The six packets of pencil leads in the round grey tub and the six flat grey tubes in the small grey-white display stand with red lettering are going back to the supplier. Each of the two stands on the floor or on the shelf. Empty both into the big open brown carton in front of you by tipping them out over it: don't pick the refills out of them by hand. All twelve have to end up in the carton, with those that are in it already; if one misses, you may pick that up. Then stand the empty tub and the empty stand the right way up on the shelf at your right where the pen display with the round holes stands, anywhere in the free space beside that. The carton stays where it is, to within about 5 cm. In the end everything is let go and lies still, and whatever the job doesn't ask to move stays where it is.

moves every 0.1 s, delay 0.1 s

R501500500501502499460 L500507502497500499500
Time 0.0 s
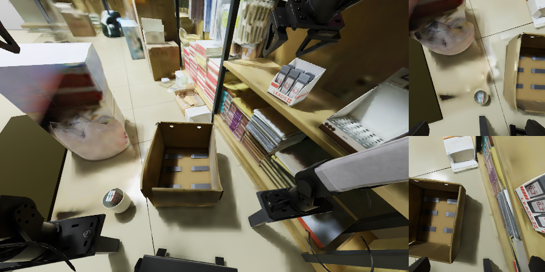C548 R551523348493587548599499516092 L401526323496589546599498513092

R503501500502505499460 L501515503495500499500
R506502500503509497467 L502528506490500498500
R509503500505513496487 L503537507487501498500
R513501500509518495493 L503542510486501498500
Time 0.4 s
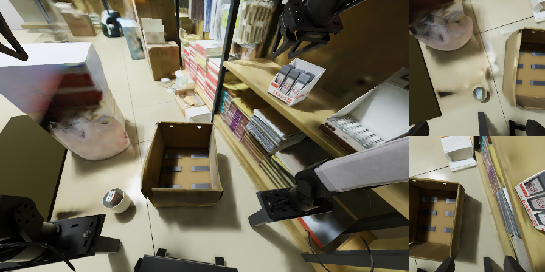C548 R551525348495588547599498513044 L401531324498592540599497512092

R517499501512523494500 L502543509486500498500
R521497501515526493500 L502542509486500499500
R523496502516528493500 L502542508486500499500
R525497503517529493500 L502543508486500500500
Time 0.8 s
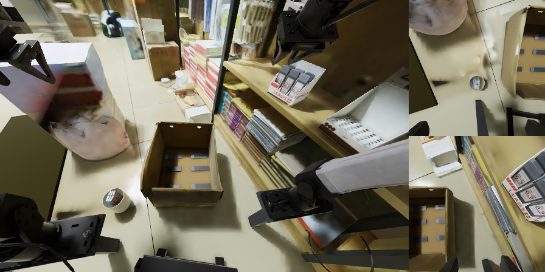C548 R554528347509585551600491497040 L402545327503597525599494511092

R525497503518529493500 L502544506485499500500
R526498502519529493500 L503543505485499500500
R526497502520529492500 L503543504485499500500
R527497502521528492500 L503544503485500500500
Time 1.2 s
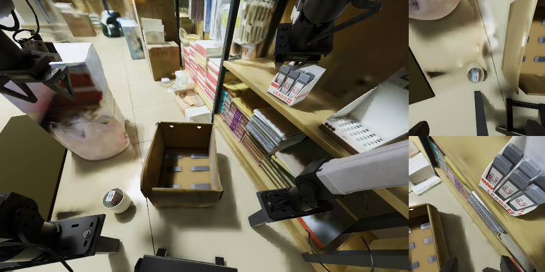C548 R558531347528578555595485473040 L404559330505599510599494511092

R527497502522527491500 L504545502484500500500
R528500501522527490500 L504545501484500500500
R527500502522526490500 L505545499484500500500
R527501502522525489500 L505544497484500500500
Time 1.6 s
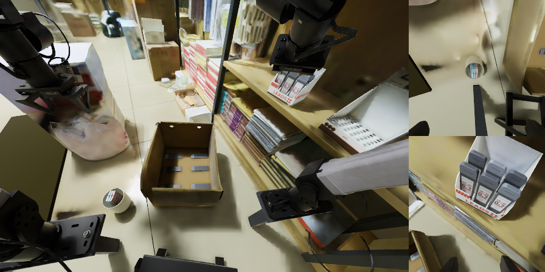C548 R564534347546568557585486448040 L405573333507600497599493511092

R527502502521524488500 L505544496484500500500
R527503502521522488500 L505545495484500500500
R527502501520521488500 L506545494484500501500
R527502501518518488500 L506544493484500501500
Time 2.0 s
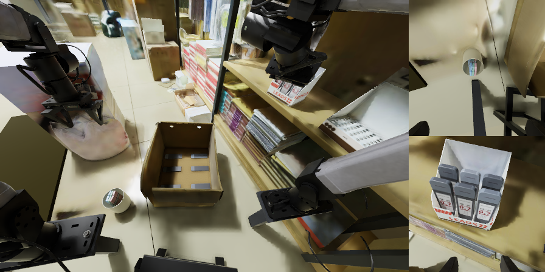C548 R569538348563555555570491429040 L406587334509598484599493512092

R527501501516516489500 L506544492484501501500
R526502501512513490500 L505543492484501501500
R523502502509509492500 L505541493485501501500
R518502503506506494500 L505539496486501501500
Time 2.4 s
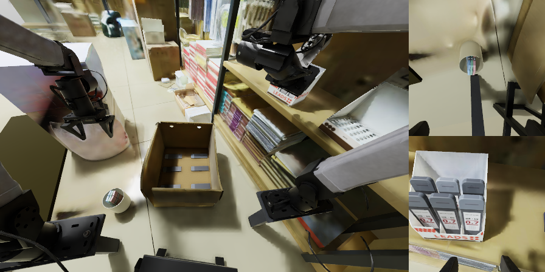C548 R575542348573546550558497418040 L408603333510595469599493513092

R515502504504504495500 L505537498487501501500
R512500504503502495500 L505538496487501501500
R512501503501501495500 L505538493487501501500
R511501502500500496500 L506538491486501501500
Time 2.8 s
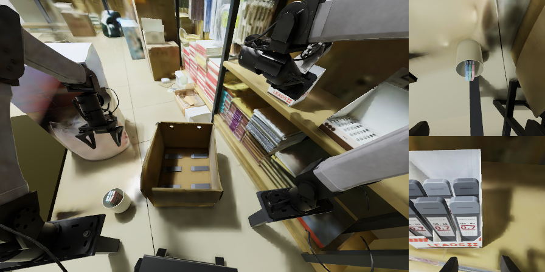C548 R577546350575546548554501416040 L410617333511591460599494513092

R511500502500499497500 L506537490486501501500
R510497500500499497500 L506538489487501501500
R508495499500499497500 L506537486486501501500
R506494498500499496500 L505537484486501502500
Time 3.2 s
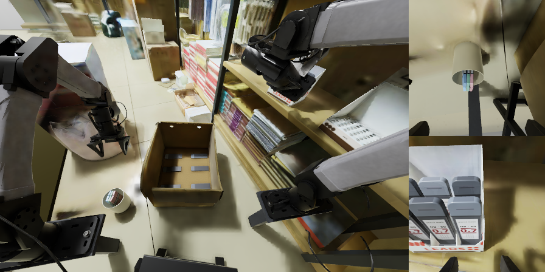C548 R579548351574546549554501416040 L411631332512587452599494513092

R506495496499500496500 L505537483487502502500
R507495495499500496500 L504535478487502502500
R507495495499501496500 L502534475487503502500
R507495495499501496500 L499530473488503502500
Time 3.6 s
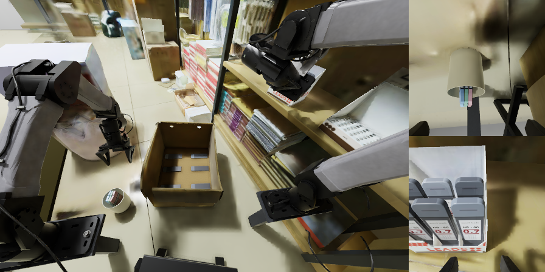C548 R579548352574546549555501416040 L413645329511583445599495513092

R507495495499501496500 L497525472490503502500
R507495495499501496500 L497513477491503502500
R507495495499501496500 L496508477492503502500
R507495495499500496500 L495507472491503502500
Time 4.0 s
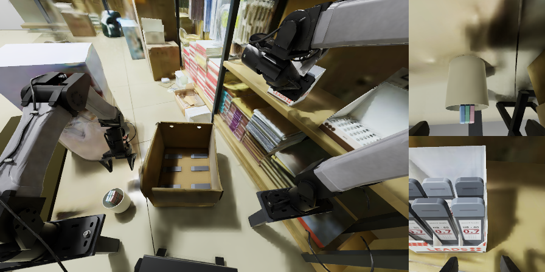C548 R579548352574546549555501416040 L413654326510582443599496512092

R507495495499500496500 L496505470490503502500
R506495495499500496500 L495505468489503501500
R505495496499500496500 L495504469489503501500
R504496497499500496500 L496501471490503501500
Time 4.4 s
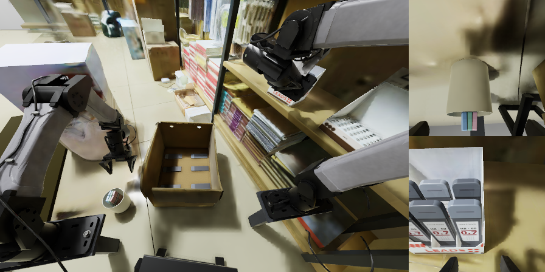C548 R579547351574546549555501416040 L412657324508582444599498511092

R504496497499500496500 L496500470489503501500
R504496497499500496500 L495500470489503500500
R504496497499500497500 L495499472490503500500
R504496497499500497500 L495500470489503500500
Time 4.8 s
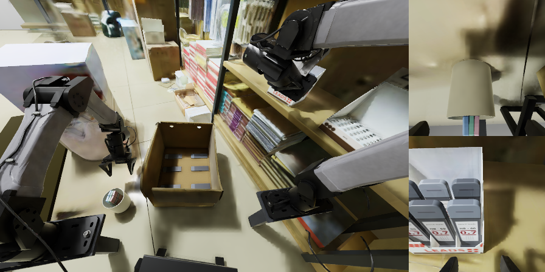C548 R579547351574546549555501416040 L412658323507582444599498510092

R504496497500500497500 L495500469489503500500
R504496497500500497500 L495500471489503500500
R504496497499500497500 L496498471489502500500
R504496497499500497500 L496497473489502500500
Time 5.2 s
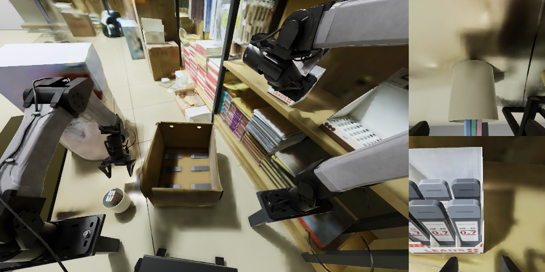C548 R579547351574546549555501416040 L411660321506582443600499509092

R504496497499500497500 L497495474489502500500
R504496497499500497500 L497495475489502500500
R504496497500500497500 L497495475489502500500
R504496498500500497500 L497494475489502500500
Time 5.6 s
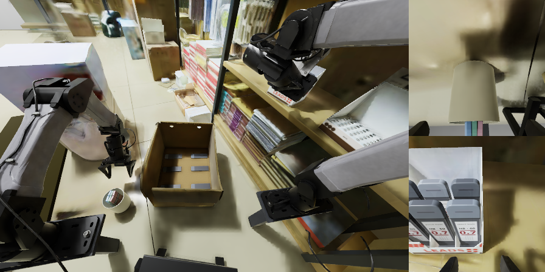C548 R580547351574546549555500416040 L411660320506582443600499509092

R503496498500500497500 L497494475489502500500
R503497499500500497500 L498494475489502500500
R502498499 L498494475489502500500
R502498499 L498494475489502500500
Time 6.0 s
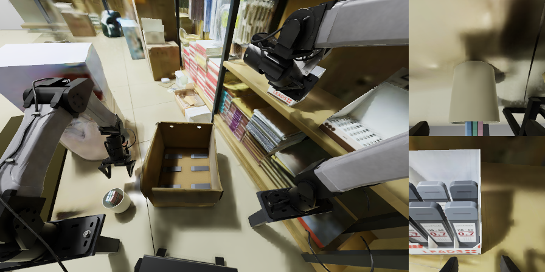C548 R580547351575545549554500416040 L411660320506582444600499509092

R502498499 L498494475489502500500
R502498499 L498494475489502500500
R502498499 L498494477490502499500
R502498499 L499493480491501499500
R502499499 L499492486492500499500
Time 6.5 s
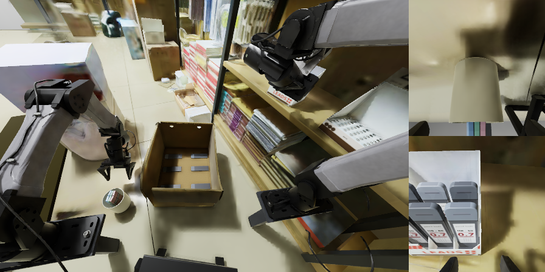C548 R580547351575545549554500416040 L410661317505580441600500508092

L500492489494500499500
L500492490494500499500
L500492491495500499500
L500492492495500499500
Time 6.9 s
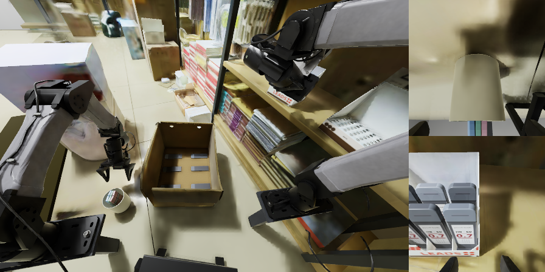C548 R581546351576544549554499416040 L410661316505580440600500508092

L500492491495500500500
L500492492495500500500
L500492492495500500500
L501492492495500499500
L501492493495500499500
L501492493495500499500
R502499505503501499500 L500495499501500500500
R505498509506501498500 L499498506508499502500
R510500511506501497500 L500502494507499501500
R511501513506501498500 L500502490507500501500
R508503513505500500500 L500504489505500501500
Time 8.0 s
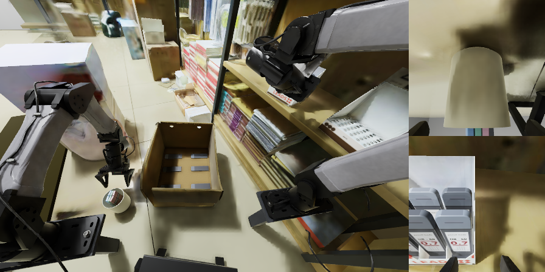C548 R584547351578540548553497415040 L411663309505578438600500508092

R504504513503499502500 L500506490504500501500
R501506512502498503500 L499509493504500500500
R498504511503498504500 L499506498503500500500
R498506511503498505500 L499506495
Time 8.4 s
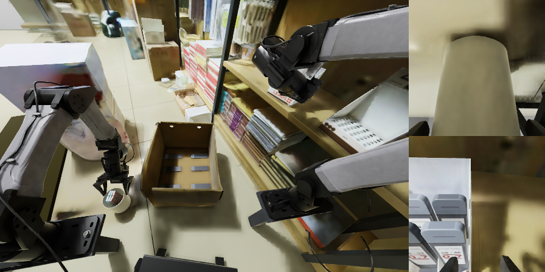C548 R587549352579539547553495415040 L411665302505578438600500507092

R498507512503498506500 L500506490
R497507510502498506500 L500505490
R497507511502498506500 L501504487
R498507511503498506500 L500506490
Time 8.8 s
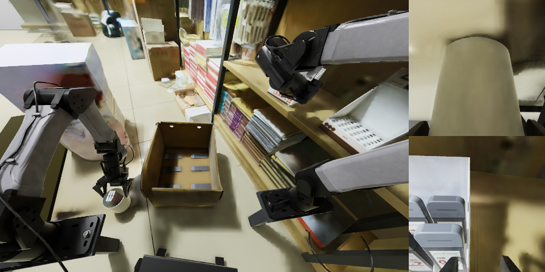C548 R589550353579539547553494415040 L412667299505579439600499507092

R501509510502498506500 L500506491
R501508509501498505500 L500506491
R498506510502498505500 L500504493
R494504511503498505500 L500502493499500500500
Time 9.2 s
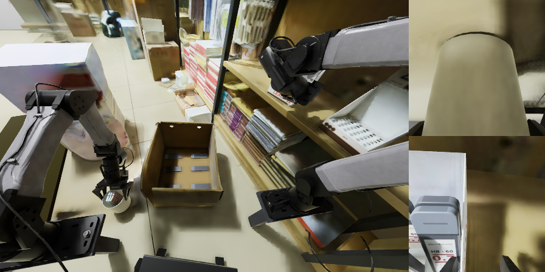C548 R591551353580539546552493415040 L412669297505580440600499507092

R493504510503498506500 L500501493
R493503510503498506500 L500501490498500500500
R493503510503498506500 L500500493
R493503510503498506500 L500498496
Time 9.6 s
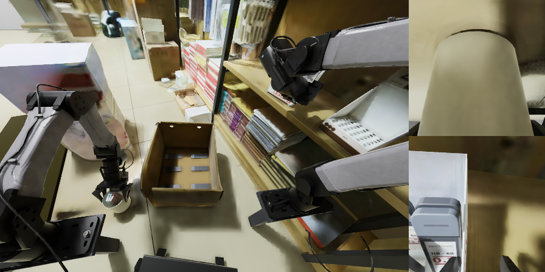C548 R591551354580539546552492415040 L412670295505580440600500507092

R493503510503498506460 L500497499498500500460
R493503510503498506460 L500497499498500500460
R493503509503498506484 L500497499498499500460
R494505508501498505500 L500497498498499500460
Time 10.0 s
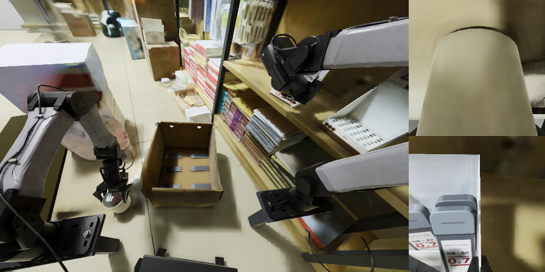C548 R591551354579539547552495415002 L412670294505579439600500507085

R494505507501498505500 L500497498498500500460
R494505507500498505500 L500497498
R494505507500498505499 L500497499
R494505507500498505499 L500497499
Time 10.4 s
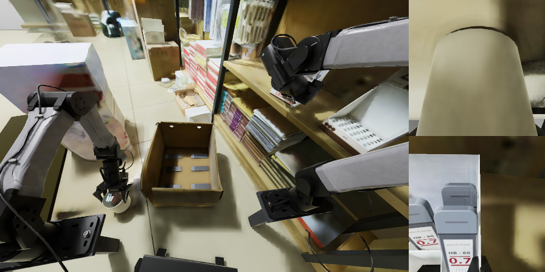C548 R591551354579539547552495415002 L412670294505579439600500507085

R494505507501498505499 L500497498
R494505508501498505499 L500497498
R494505508501498505499 L500497498
R494505507500498505499 L500497499
R494505507500498504499 L500497498
R494505507500498505499 L500497498
R494505507500498505499 L500497498
R494505507500498505499 L500497499
R494505508501498505499 L500497499
R494505508501498505499 L500497498
R494505507501498505499 L500497498
R494505507500498504499 L500497498
R494505507500498504499 L500497498
R494505507500498504499 L500497498
R494505507500498505499 L500497498
R494505507500498505499 L500496497
R494505507500498505499 L500496497
R494505507501498505499 L500496497
R494505508501498505499 L500497498
R494505507501498505499 L500497498
R494505507500498505499 L500497498
R495505507500498504499 L500497498
R494505507500498504499 L500497498
R495498507500498504499 L500491497
R496491507500499504499 L500486496
R488482507500496506499 L500476498
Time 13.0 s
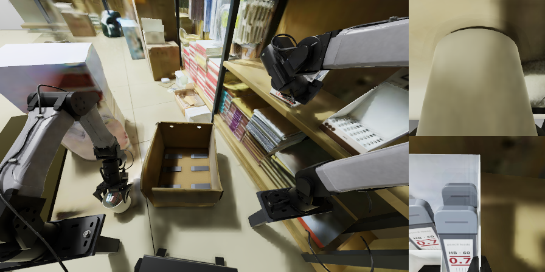C548 R591551354579539547553495415002 L412670294505579439600500507085

R480473506500493508499 L500466500
R467472505500489511499 L501455511502499501490
R457475503500486513499 L502448523506499502490
R452481499500484515499 L504446529509499503490
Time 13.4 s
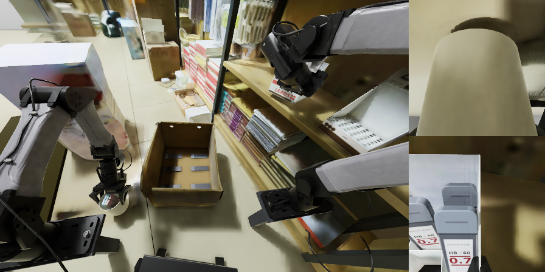C548 R586545354575544549558492419002 L412663292505578438600500507085

R451486497499485516499 L507447529510499503490
R464490498500490514499 L509460519507499502490
R463492498500491515499 L511462518507499502490
R460494498499490516499 L512460520509498502490
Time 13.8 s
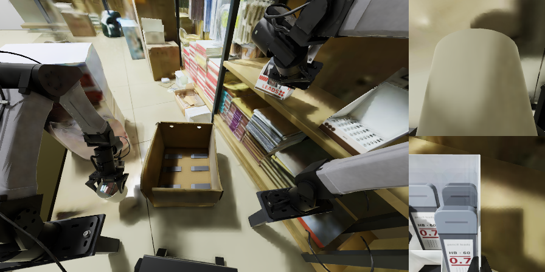C548 R575542353563553557570493429002 L412651300502585447600502506085

R464495500500491514499 L511464518508498502490
R461500500498491515499 L513461524511498502490
R459507499496491515499 L514460526513497502490
R463505500497492514499 L513465520510497501490
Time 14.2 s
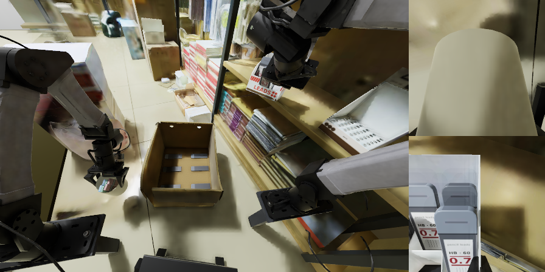C548 R567543351553560560577495437002 L414643304499589454600505506085

R460510501495492515499 L514462524512497501490
R458514500493492515499 L515461525514497501490
R461512502494493514499 L514465519511497501490
R458515500492492515499 L515461523514497501490
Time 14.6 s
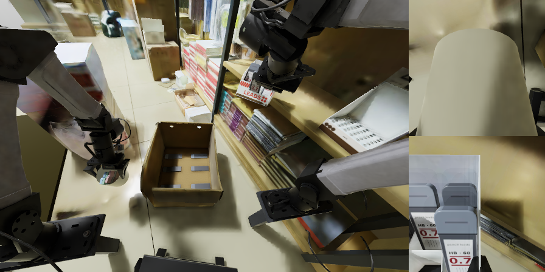C548 R559547349544569558583495444002 L417634310496593464600507507085

R456517499491491516499 L516460524515497501490
R461512501494493514499 L513467518512498500490
R457516500492492514499 L513467520512498500490
R455519499491491514499 L512470518512497501490
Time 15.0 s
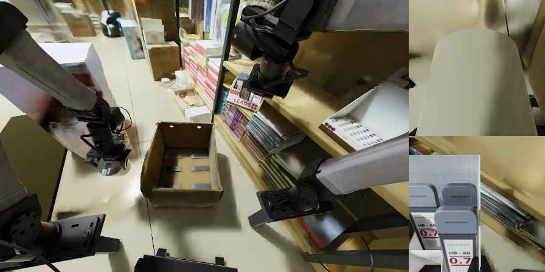C548 R552553346535577553586495450002 L420625315495597475599507508085

R449524497489490515499 L512471517512498501490
R445527496488489516499 L512472517512498501490
R443528495487490517499 L508479514509498500490
R443528493487491517499 L505484510507498500490
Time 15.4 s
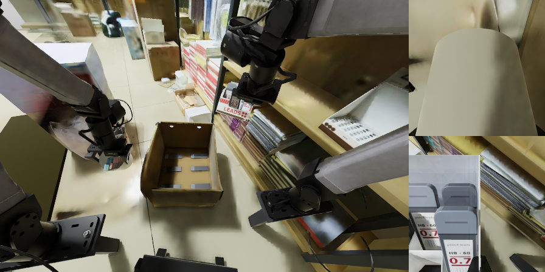C548 R544560343527585545590494457002 L422620318494598483599507509085

R442528491486491516499 L504487508505499500490
R441527489486491516499 L504487508506499500490
R440525488486492516499 L504487509506499500490
R439522487486493516499 L504488509506499500490
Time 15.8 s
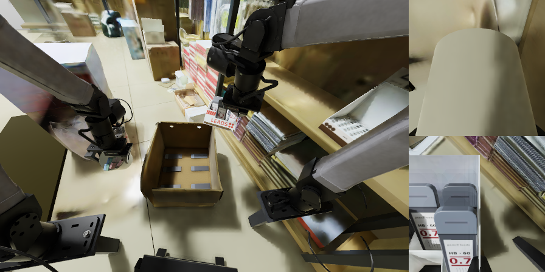C548 R534570339519593532593493465002 L422620318494598482599508510085

R438519486487494516499 L504487510506499500490
R437517484487494516499 L504487510506499500490
R437516482486496516499 L504487510506499500490
R437515481485497516499 L504488511506499500490
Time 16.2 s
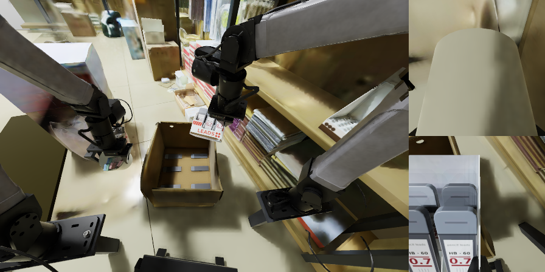C548 R523577334512597520596494472002 L422620318494598482599508510085

R437514480484498516499 L504488511506499500490
R437514478482499515499 L503489510506500500490
R440513479479501516499 L503491509505500500490
R444512480476503516499 L503491509505500500490
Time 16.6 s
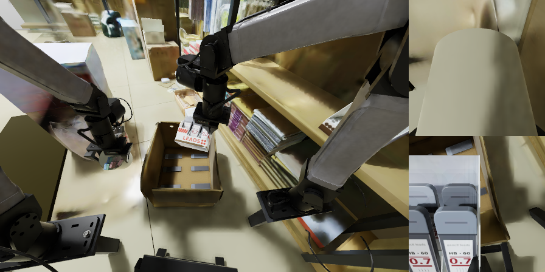C548 R511583329506600507597496476002 L423619318494598483599508510085

R455509484474506516499 L503491508505500500490
R463506488472508516499 L503491508505500500490
R471504492471510515499 L503491508505500500490
R475503495471511514499 L503491508505500500490
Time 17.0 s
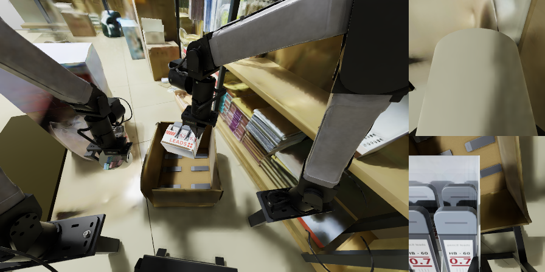C548 R502587328496599488596501473002 L423619319494598484599508510085

R476502494471511515499 L503492508505500500490
R476500493471510516499 L502493507504500500490
R477498493471510517499 L502496505
R477497495471510518499 L502496505
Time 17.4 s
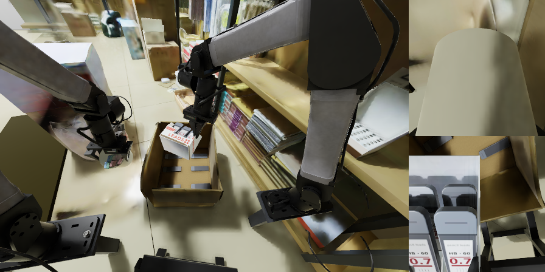C548 R500589330486594469592501461002 L423618319494599485599507510085

R478495495471510519499 L502496505
R478494496471511519499 L501496505
R478493496471511520499 L501496505
R478491498472512521499 L501496505
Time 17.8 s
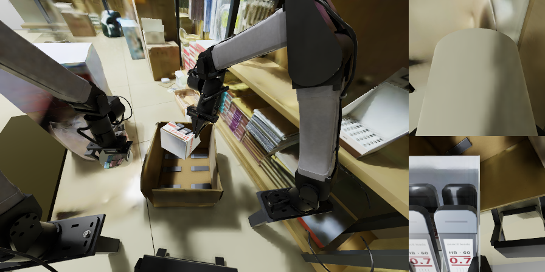C548 R499592332473584453587501451002 L423618319494599485599507510085

R479490499472512522499 L501496505
R479489500473513522499 L501496505
R480488499478510519499 L501496504
R480488500479510518499 L501497504
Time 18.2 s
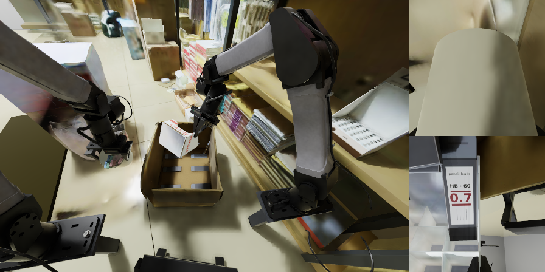C548 R498593334458570443581501442002 L423617320494599486599507511085

R481488501478511519499 L501498503
R483490500480510516499
R485491501480510515499
R485490501480511514499
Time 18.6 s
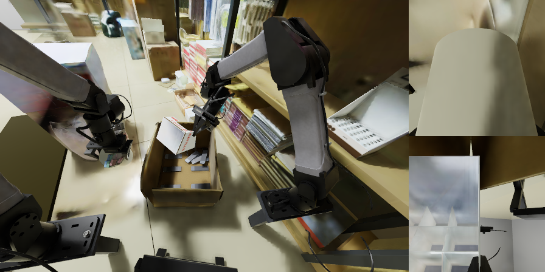C548 R497593335447559439577502436002 L423617320494599487599507511085

R485490500481510514499
R486490501482510513499
R487490500485508511499
R487490499487507509499
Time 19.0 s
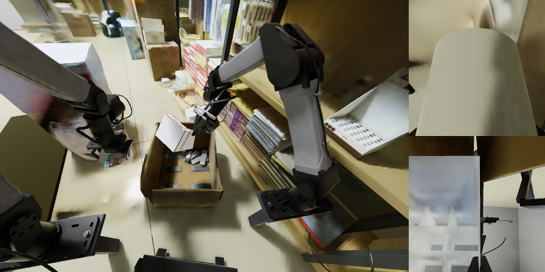C548 R496593335441550437573502432002 L423617320494599487599507511085

R488491499488506508499
R489491499488505507499
R489492499489505507499
R489492499489505507499
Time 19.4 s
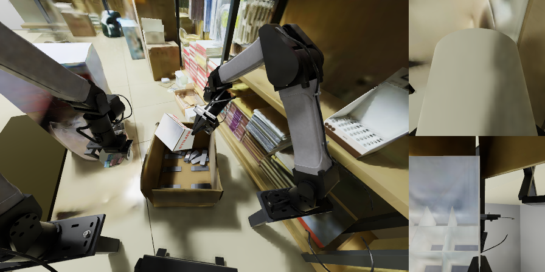C548 R496592335439548437573502431002 L423617320494599487599507511085

R489492500489505507499
R489492500490505507499
R489492500490505507499
R489492500490505507499
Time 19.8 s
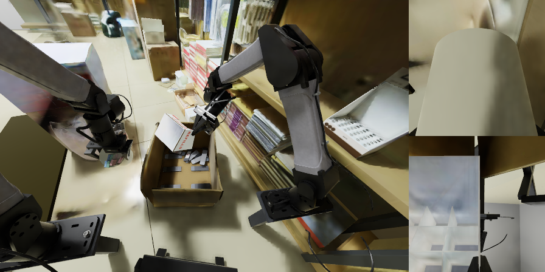C548 R496592335439548437573501431002 L423617320494599487599507511085

R489492500490506507499
R489492500490506507499
R489492500490506506499
R489492500490505507499
R489492500490505507499
R489492500490505506499
R489492500490505506499
R489492500490505506499
R489492500490506506499
R489492500490506506499
R489492500490505506499
R489492500490505507499
R489492500490505507499
R489492500490505506499
R489492500490505506499
R492490502492505506499 L503494504503500500490
R496488504495505505499 L505489508506500501490
R503484508500505503499 L511478515511500501490
R510480511505505501499 L515471519514499502490
R517474513512504499499 L521470521515499501490
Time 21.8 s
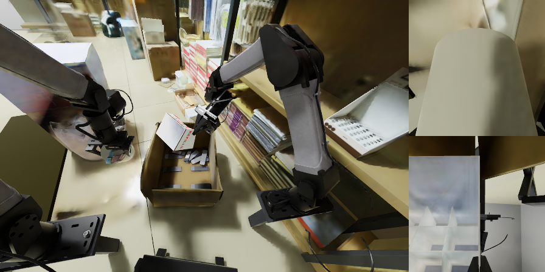C548 R498592336439549438572501431002 L426612324493600495599507510085

R520469517518503499499 L525472521516499501490
R512475514514503500499 L517483515511499501490
R513478514515502499499 L521486518511498500490
R516482514516502497499 L526487522513498500490
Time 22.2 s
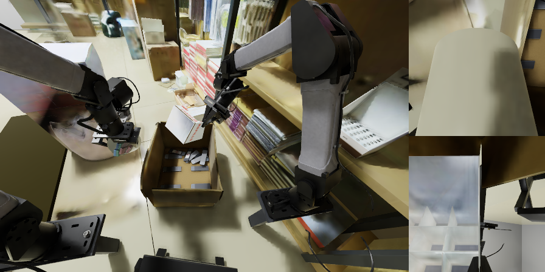C548 R506585341442563448572510431002 L433604328493599509599506509085

R522479515520502496499 L536488526515499499490
R524474519523503496499 L541488530517500498490
R524473520525502496499 L541491532518499498490
R524476520525502496499 L541495532518498498490
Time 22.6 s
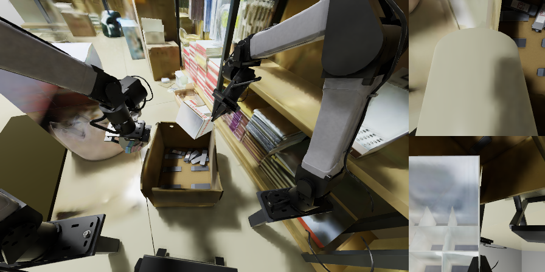C548 R515580344448577463573517433002 L444602331493598518600506507085

R524478520525501496499 L542500532518498498490
R524478521525501496499 L542505532517498498490
R523477523527500495499 L540511533519498498490
R523476524527499495499 L539512534522498499490
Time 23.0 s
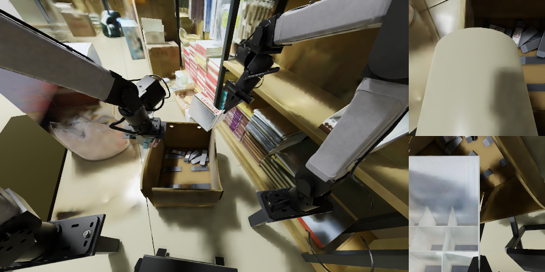C548 R525573349456589485574526438002 L457600336495594533600503505085

R523475524528499495499 L533511537526498499490
R523475525528499495499 L528510539530497500490
R523474526528499494499 L519511539532496501490
R523472527529499494499 L512512536532496502490
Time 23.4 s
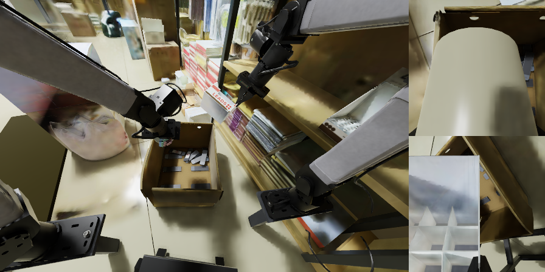C548 R536567352466594506577532444002 L469602344497585553600502504085

R523471529530499493499 L509510535532496502490
R523470529530499493499 L508505535533496502490
R522467531531499492499 L508500534534496502490
R523465532531499492499 L508497531534496502490
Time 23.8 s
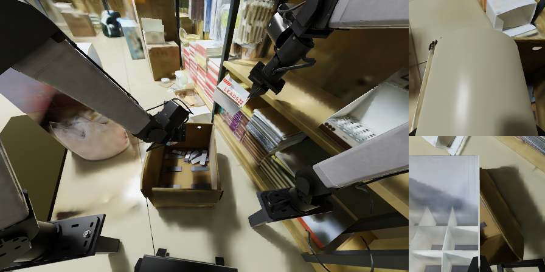C548 R546560355477593529581535452002 L472607352494568573600503506085

R523464532531499491499 L506495528533495502490
R524462533531499491499 L505493525531495502490
R523461533532499490499 L503491521529494502490
R524459533532499489499 L503489519528494501490
